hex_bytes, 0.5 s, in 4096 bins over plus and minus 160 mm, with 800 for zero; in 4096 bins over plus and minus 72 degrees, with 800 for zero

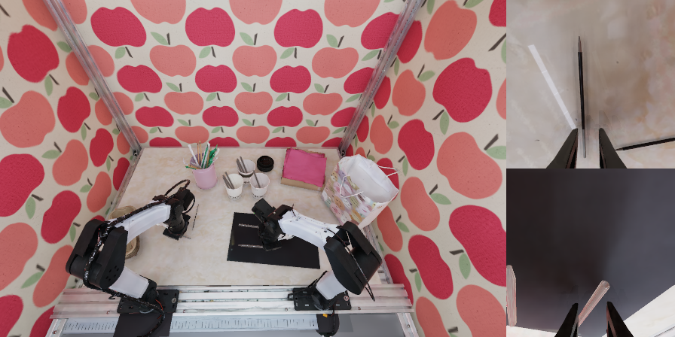R 58 860 302, -18 98 -3, 27 2 -96, 25. L -290 868 352, -10 99 4, 31 -1 95, 19. Camera 890, 1 78 63, 100 -1 0

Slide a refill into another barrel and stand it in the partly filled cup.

80380880D8017FF7F6E6180380080B800800800C8F
